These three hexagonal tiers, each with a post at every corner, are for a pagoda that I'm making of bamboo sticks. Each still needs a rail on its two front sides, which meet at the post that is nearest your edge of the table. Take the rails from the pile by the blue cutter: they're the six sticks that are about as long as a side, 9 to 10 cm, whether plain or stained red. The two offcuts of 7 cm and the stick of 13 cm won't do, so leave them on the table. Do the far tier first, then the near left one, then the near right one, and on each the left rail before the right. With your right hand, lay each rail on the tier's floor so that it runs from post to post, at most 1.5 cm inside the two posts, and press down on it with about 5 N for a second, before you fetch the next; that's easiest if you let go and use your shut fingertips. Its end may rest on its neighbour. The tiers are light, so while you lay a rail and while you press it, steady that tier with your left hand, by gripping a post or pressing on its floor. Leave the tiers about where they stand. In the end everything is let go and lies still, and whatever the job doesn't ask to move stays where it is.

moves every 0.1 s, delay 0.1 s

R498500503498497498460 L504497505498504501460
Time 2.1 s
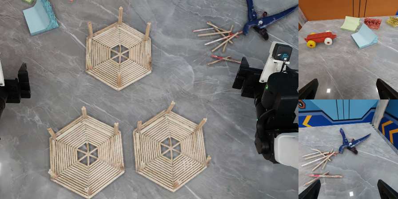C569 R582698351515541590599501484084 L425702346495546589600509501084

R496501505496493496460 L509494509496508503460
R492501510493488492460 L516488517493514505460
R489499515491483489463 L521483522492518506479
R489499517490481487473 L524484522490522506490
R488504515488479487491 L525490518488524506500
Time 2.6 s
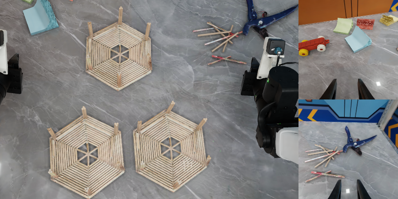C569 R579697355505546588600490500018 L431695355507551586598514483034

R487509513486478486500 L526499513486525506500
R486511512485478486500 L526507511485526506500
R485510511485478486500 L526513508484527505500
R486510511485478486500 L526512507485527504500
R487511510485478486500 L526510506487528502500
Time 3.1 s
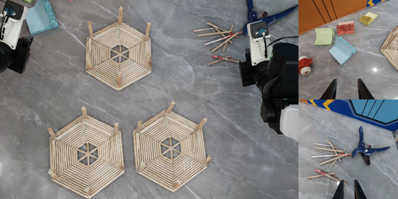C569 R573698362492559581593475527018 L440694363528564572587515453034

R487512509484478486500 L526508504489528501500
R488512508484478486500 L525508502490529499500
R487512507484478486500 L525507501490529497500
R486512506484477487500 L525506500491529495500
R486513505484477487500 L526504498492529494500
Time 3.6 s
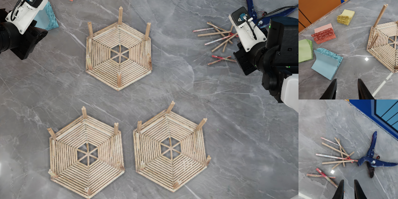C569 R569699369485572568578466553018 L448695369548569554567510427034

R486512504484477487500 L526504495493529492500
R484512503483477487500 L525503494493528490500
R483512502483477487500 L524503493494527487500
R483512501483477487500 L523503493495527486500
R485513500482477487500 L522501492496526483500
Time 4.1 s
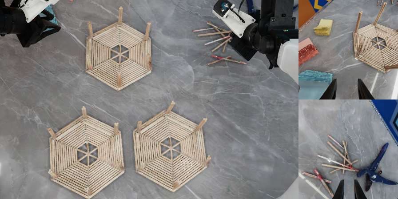C569 R564700375483582555557463573018 L455696372567566535544502410034

R486514499482478487500 L521500492497525481500
R487514498482478486500 L519498491498523479500
R488514496482478486500 L518497491498522477500
R489514496481478485500 L516501492499520475500
R491513496481479485500 L514504492500517473500
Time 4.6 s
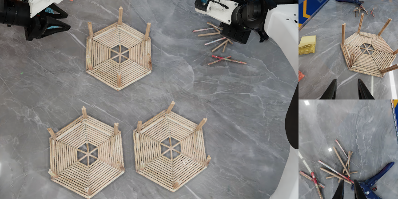C569 R556701383485592537527468591018 L462699375586548514516499401034

R492515494481479485500 L511511492500514473500
R493517490480480485500 L509512493499511474500
R496516486483484488500 L506506495500508479500
R498519484484487490500 L503500495499505483500
R499519483485489491500 L501495495499503486500
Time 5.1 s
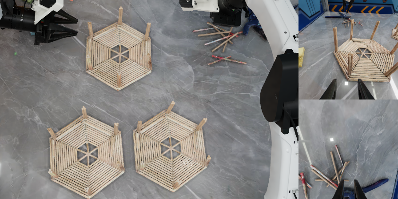C569 R552704386492597524504476597018 L465705375595530504503502400034

R499518487487490492500 L500498496497502488500
R498518488488491493500 L499501496496501489500
R499515486489493494500 L499501496495501491500
R500514486490495495500 L498500495495500493500
R501515486491497496500 L498500496494500494500
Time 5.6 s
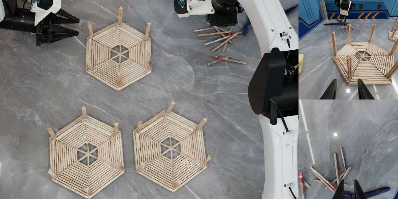C569 R551708386496598519495481598018 L466706375597524502501504400034

R501516488492497497500 L498500495494499494500
R501516489493498498500 L498500496494499495500
R501513490493498498500 L497500496494499495500
R500510490494498498500 L497500497495499496500
R500510490494499498500 L498501497495499497500
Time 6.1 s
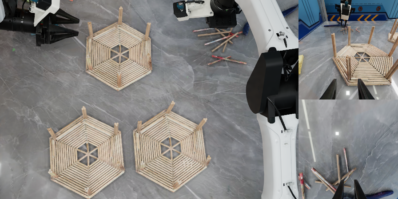C569 R551710386497599517493483598018 L466705375598521502502503400034

R500509490494499498500 L499502498496500498500
R500509489494499499500 L500503498
R500507491495499499500 L500503499
R501504493496499499500 L500502499
R500502496
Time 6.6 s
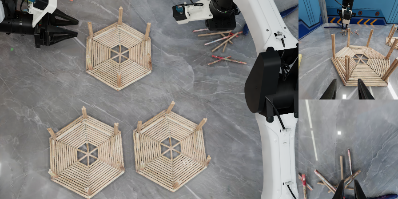C569 R552712384498599513492487599018 L465705374598518502502498400034

R500501498
hold
hold
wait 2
R498503499 L507501501
R496507498499500501500 L514502502
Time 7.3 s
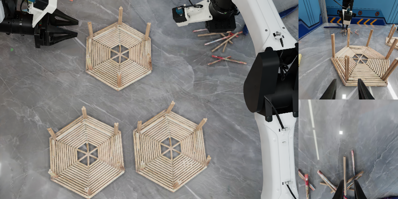C569 R551713383499599510492490599018 L465706374598517502502499400034

R496510498498500501500 L521502501502500501500
R497507500 L523501501
R498508500 L523501501
R499510500499501500500 L521496504503501502500
R499511500498501500500 L516486507506500501500
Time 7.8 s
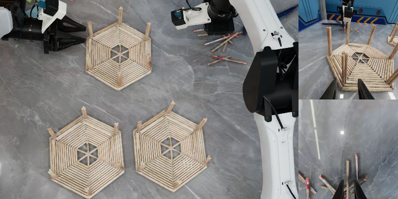C569 R551715382499600508491492599018 L471711373598519501502494400034

R498510501 L513483506506500500500
R499510500 L510482504506500500500
R499509499498501500500 L509479504506500499500
R499508499 L508477504507501499500
R500509499 L507477503506501499500
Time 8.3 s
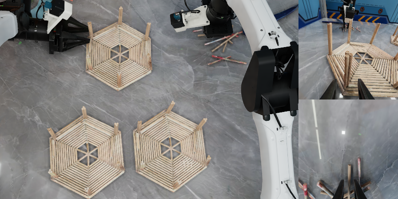C569 R551718382499600507491493599018 L472713374598519502503494400034

R500506499 L507477503506501499500
R499503500 L507477503506501499500
R499503500 L506478502506501500500
R500502500 L504484501505501500500
R500502500 L501493500
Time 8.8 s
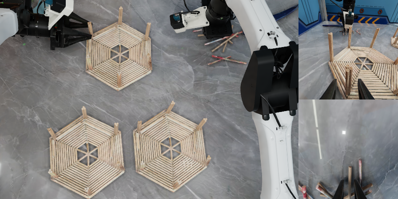C569 R551718382499600506491494599018 L474706375598519502502500400034

R500502500 L499503499
R499502500500501501495 L499505499499500500495
R500502500500501501495 L499505499499500500495
R500502500500501501495 L499505499499500500495
R500502500500501501495 L499505499499500500495
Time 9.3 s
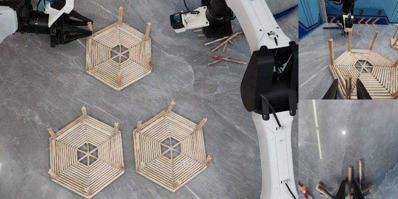C569 R551719381499600506491494599011 L474706375598519502502500400028

R499502500500501501495 L499505499499500500495
R499502500500501501495 L500505499499500500495
R499501501500500501495 L500505499499500500495
R499500501 L500505499498500500495
R499500501 L500504499499500500495
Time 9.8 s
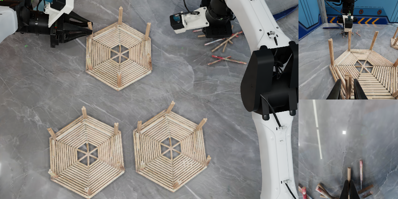C569 R551719381499600506491494599004 L474706375598519502502500400020

L500504499499500500495
R499500500500500501508 L500504499499500500495
L500503500499500500495
L500503500499500500495
L500503500499500500495
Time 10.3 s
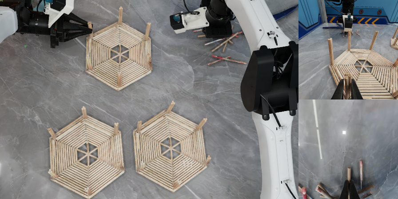C569 R551719381499600506491494599004 L474706375598519502502500400010

L500503500499500500495
L500503500499500500495
L500503500499500500495
L500502500500500500495
L500502500500500500508
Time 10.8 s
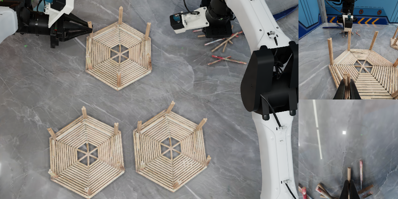C569 R551719381499600506491494599004 L474706375598519502502500400009

L500502500
L500502500
L500502500
L500502500
L500502500
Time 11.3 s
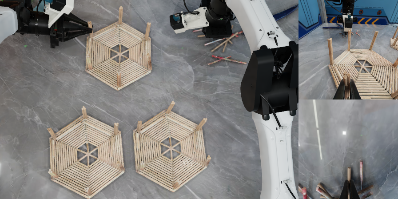C569 R551719381499600506491494599004 L474706375598518502502500400009

L500502501
L500502500
L499502500
L499502501
L500502500
L500502500
L500502500
R500493502502500500500 L500502501
R500485504504500500500 L500502500
R499474505506500500500 L500502500
R499463508508500501500 L499502501
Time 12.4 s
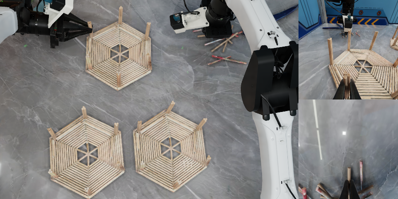C569 R551719381498600506492494599004 L474706375598518502502499400009

R499449507510500501500
R501435505511501500500
R495428499511503501500
R489429492510505501500
R479441482507508502500
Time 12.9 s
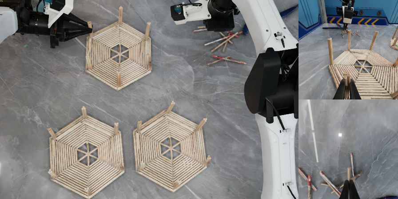C569 R547703382494599516494484598004 L474706375598518502502499400009

R473455474503510503500
R470465471501512504500
R470468474502513505500
R472467477503514505500
R471464480504515505500
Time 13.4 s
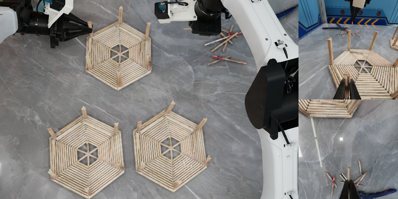C569 R534696370490599513505487599004 L474706375598518502502499400009

R469464482505515506500
R467466482504515506500
R466470482503516506500
R466471484503516506500
R465474485503516506500
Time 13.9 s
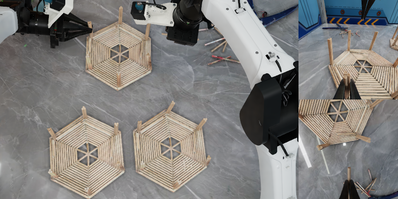C569 R521691363485598514519488598004 L474706375598518502502499400009

R465475486503516506500
R464476489503516507500
R463477491503516507500
R461478496504516507500
R459480499504515508500
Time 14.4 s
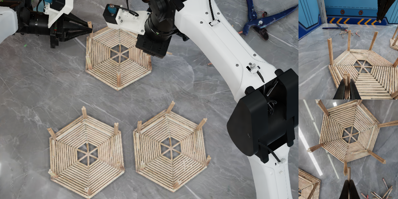C569 R505689355480597515534493594004 L474706375598518502502499400009

R458487501503515507500
R459497501501515506500
R461505502500515505500
R463508501499514504500
R472516503499512501500
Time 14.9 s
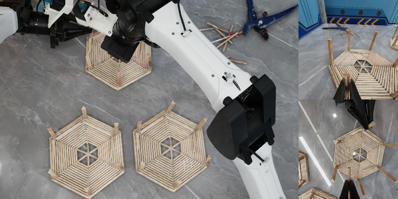C569 R487690353475595516546497589004 L474706375598518502502499400009

R480523504498510498500
R491530503496507495500
R497530504497506494500
R502523503498504494500
R502516502500503495500
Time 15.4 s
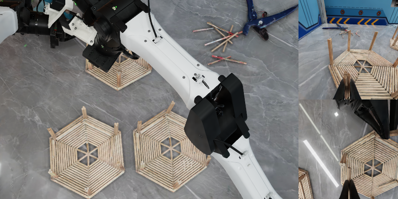C569 R482704352479597510552503585004 L474706375598518502502500400009

R501511502501502496500
R500510502502502496500
R500511503502502496500
R501513503502502496500
R502511503502501496500
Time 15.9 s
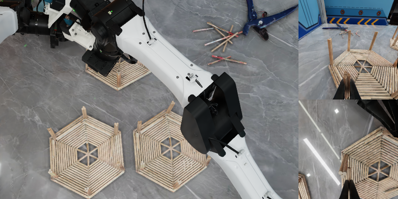C569 R481707351480598509553503585004 L474706375598518502502500400009

R502509503502501497500
R501508503503501497500
R500509503503501497500
R500507503503501498500
R499502503503501498500
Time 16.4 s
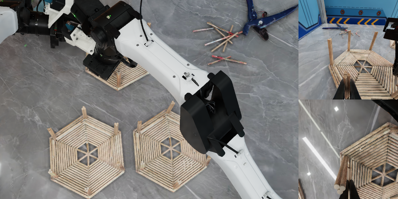C569 R481712351481598508553503585004 L474706375598518502502500400009

R500500503503501498500
R499496503503501498500
R499496504503501498500
R499496504503501498500
R499496503503501498500
R501497503503501498500
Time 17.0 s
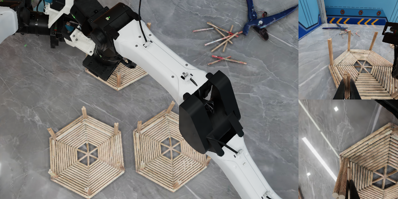C569 R481712351482598509553502585004 L474706375598518502502500400009

R502497502
R502498502
R502497502
R501497501
R501497501
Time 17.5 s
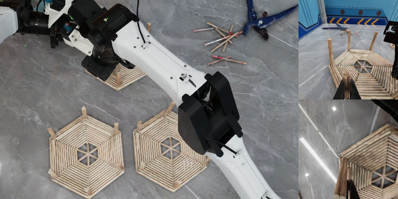C569 R481712352483598511554500584004 L474706375598518502502500400009

R501498501
R500498501
R500498501
R500498501
R500498501
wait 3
R501503500
R501507499499500499500
R502510498
R502512498498500498500
R503515498497500498500
R503517497497500498500
R503518497497500497500
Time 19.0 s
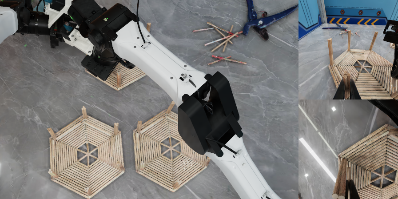C569 R481713352483598511554500584004 L474706375598518502502500400009

R503519496497500497500
R503518497497500497500
R503516497497500498500
R503514497497500498500
R502512498
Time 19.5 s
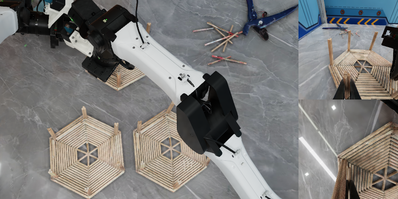C569 R481714352484598510554500584004 L474706375598518502502500400009

R502512497498500498514
R501512498498500499509
R502510498
R502508498
R501507498
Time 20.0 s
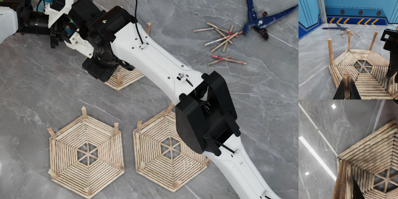C569 R482717351486599508554501584013 L474706375598518502502500400009

R500504499
R499502499
R499492500501499501500
R498483501502500502500
R498480502503500503500
R498476502503500503500
R498477502503500503500
R498477502503500503500
R497477502503500503500
R498477502503500503500
R498477502503500503500
R497476503503500503500
R497477502503499503500
R497479503503499503500
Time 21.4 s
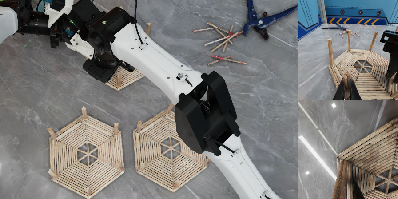C569 R482715351485598509554500584013 L474706375598518502502500400009

R499490501501500501500
R500504500
R501512498
R503518497497500497487
R502518498497500497487
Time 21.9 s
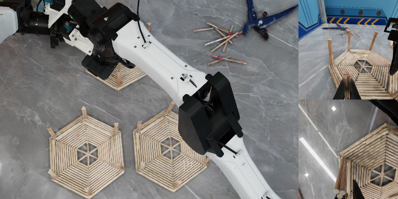C569 R481712351484598510554500584001 L474706375598518502502500400009

R502519498497500497500
R503522497496500497500
R505527496495500496500
R504528495495500496500
R504528495495499496500
R504528495495499496500
R504528496495500496500
R504528495496500495500
R504528495496500495500
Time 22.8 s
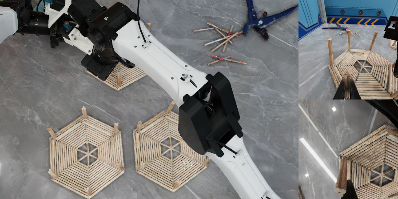C569 R481712351483598510554500584000 L474706375598518502502500400009

R504526496496500496500
R505522497496500496500
R505516497497500497500
R503513497498500497500
R503513497498500498500
